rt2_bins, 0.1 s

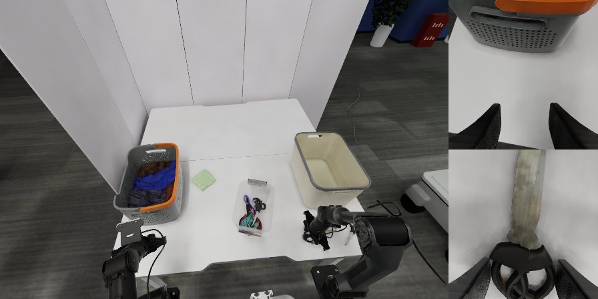R 214 -315 14, 2 2 -100, -99 -16 -2, 53. L 173 346 216, 56 11 -82, 18 -98 0, 41. Camera -94 70 936, 69 -3 -73, -7 -100 -3

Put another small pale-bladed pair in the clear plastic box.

0 128 128 128 128 128 128 223 128 128 128 128 128 128 149
